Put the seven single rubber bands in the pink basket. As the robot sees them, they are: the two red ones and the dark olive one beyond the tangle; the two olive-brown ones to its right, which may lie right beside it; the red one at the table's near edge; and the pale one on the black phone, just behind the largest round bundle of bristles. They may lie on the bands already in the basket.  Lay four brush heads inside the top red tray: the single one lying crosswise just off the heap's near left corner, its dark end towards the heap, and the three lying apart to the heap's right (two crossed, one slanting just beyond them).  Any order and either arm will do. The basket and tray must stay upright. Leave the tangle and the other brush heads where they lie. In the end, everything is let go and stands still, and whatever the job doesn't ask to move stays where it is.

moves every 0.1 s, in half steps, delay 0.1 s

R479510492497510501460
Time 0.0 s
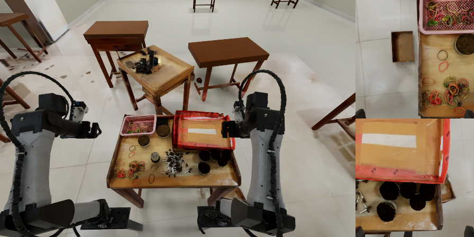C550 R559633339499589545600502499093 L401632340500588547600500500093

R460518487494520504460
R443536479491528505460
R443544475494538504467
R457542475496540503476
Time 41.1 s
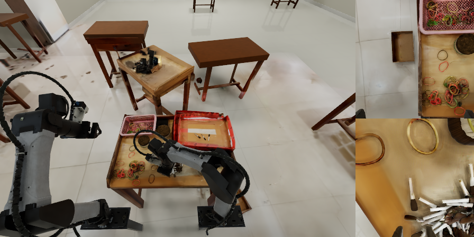C550 R483695320490599502536501593022 L401632340500588547600500500093

R487508500
R489506499
R490504497
R490502497
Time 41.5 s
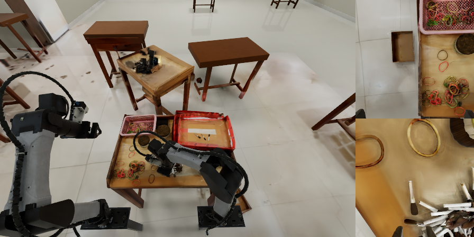C550 R483696320490599503536501593022 L401632340500588547600500500093

R490502497
R492502498
R496502500
hold
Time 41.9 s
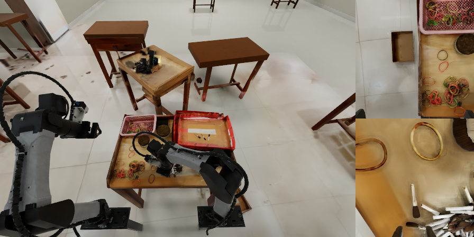C550 R482696320489599503536501593022 L401632340500588547600500500093

hold
hold
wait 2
R485514504501486498500
R467526509501472498500
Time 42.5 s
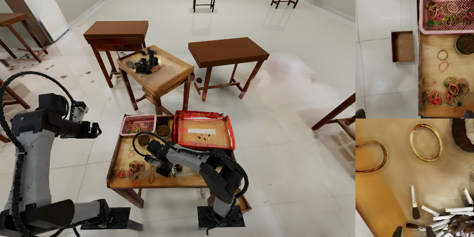C550 R481697320488599504536501593022 L401632340500588547600500500093

R464530509502474501500
R464520514505480504500
R473504516505488507500
R478502514505492507500
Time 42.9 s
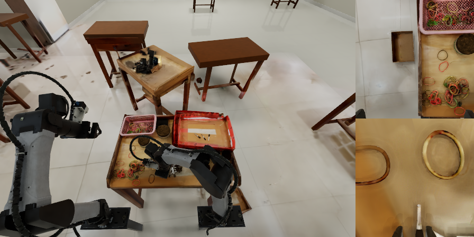C550 R479703320491600501527501596022 L401632340500588547600500500093

R484504510504494506500
R487506509502496505500
R490506506
R494508504
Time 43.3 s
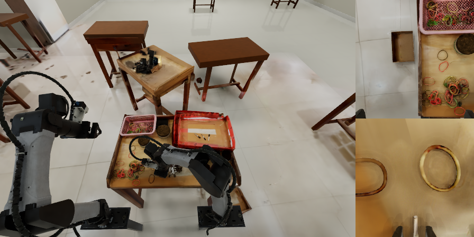C550 R477704321489599503526500597022 L401632340500588547600500500093

R496504500
hold
R498500499499496502495
R498500499499496502495
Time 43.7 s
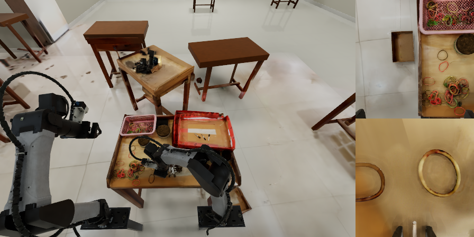C550 R477705321489599503526500597022 L401632340500588547600500500093

R498500499499496502492
R499500497499496502492
R501500498500498500493
R501500498500500500495
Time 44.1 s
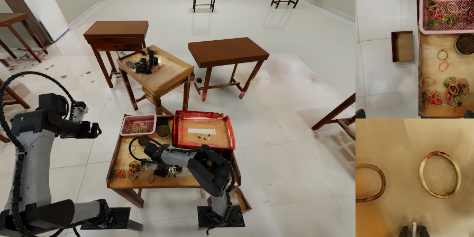C550 R476705322488599503525500597011 L401632340500588547600500500093

R503500499498500499495
R503500499498500499495
hold
hold
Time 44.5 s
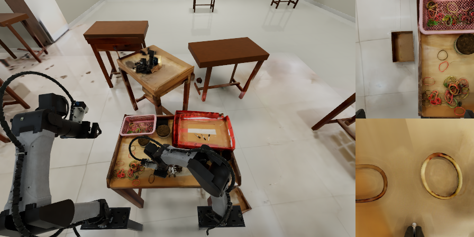C550 R476705321488599503524500597004 L401632340500588547600500500093

hold
R504484502500500500506
R504468502
R501440503
R498414504
R491418509505500504500
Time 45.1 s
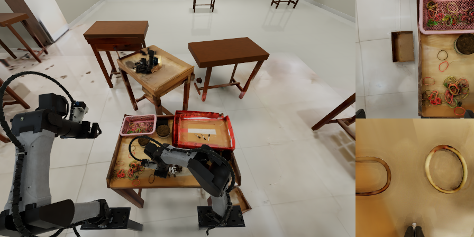C550 R477704320490600501524502597004 L401632340500588547600500500093

R492436507505502507500
R498462504
R501474503
R496474505
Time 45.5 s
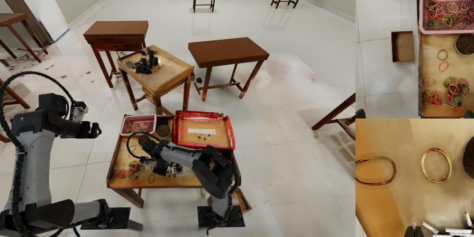C550 R477697321490599501524501597004 L401632340500588547600500500093

R495474506505502504500
R492476507505502504500
R492478507505500504500
R493486505
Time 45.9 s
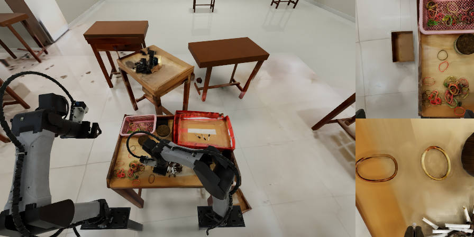C550 R477695321489599502524501597004 L401632340500588547600500500093

R498496504
hold
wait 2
R512484512500504500500
R523468522500506500500
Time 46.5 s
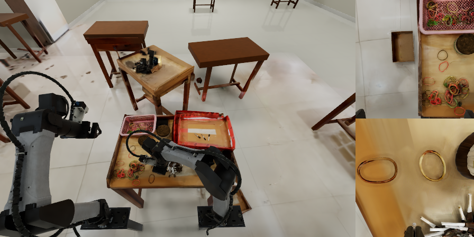C550 R476694321488599502524501597004 L401632340500588547600500500093

R544448543500510500500
R559436557500510500500
R567442559500508500500
R566454552498504499500
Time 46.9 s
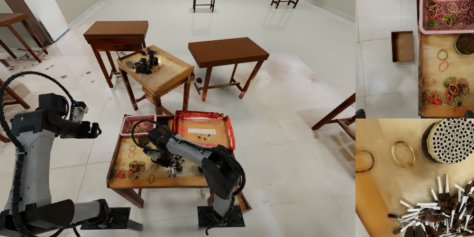C550 R482686330487599505531499595004 L401632340500588547600500500093

R563466544495500496500
R540480524495496497500
R538484527495496497500
R545488531492498498500
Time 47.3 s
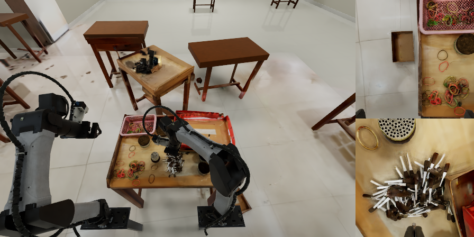C550 R492679339488599507536498593004 L401632340500588547600500500093

R553484546494500499500
R542496533494500499500
R540508532490498497500
R539514534488498497500
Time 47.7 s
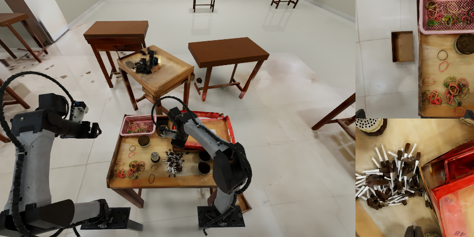C550 R500674347487599509540497592004 L401632340500588547600500500093

R549508550490500497500
R540512537492500498500
R538516536492498498500
R540522537489498499500
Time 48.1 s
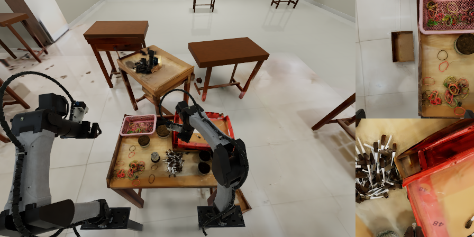C550 R508672355488599510542497590004 L401632340500588547600500500093

R548522552489500499500
R539524539491500500500
R537534538491500500500
R535542537489500499500
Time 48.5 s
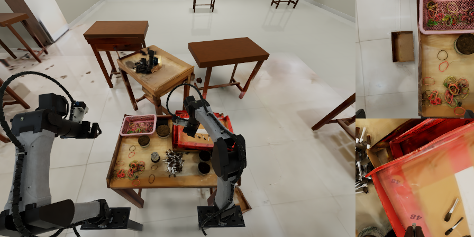C550 R515672363488599510545497589004 L401632340500588547600500500093

R533546542491500500500
R532556540491504500500
R522558528493504501500
R510556525
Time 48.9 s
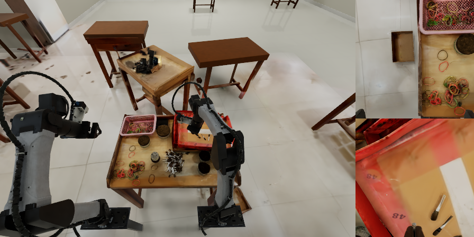C550 R522676369490599507548499588004 L401632340500588547600500500093

R505550522
R501552516495500502500
R500554509495502502500
R499554506495504502500
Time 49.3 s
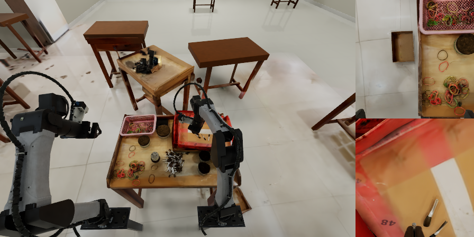C550 R523679372489599508549498587004 L401632340500588547600500500093

R499556502492504503500
R499550502492504503500
R499550502492504503500
R498554499490504502500
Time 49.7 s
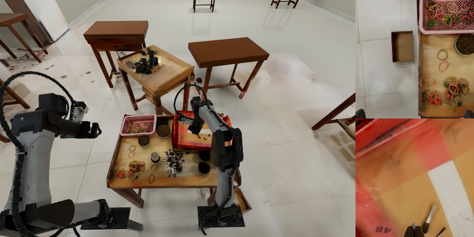C550 R523682373489599509549497587004 L401632340500588547600500500093

R497552496490504502500
R497548496490504502519
R498544495490504502519
R498540495491502500512
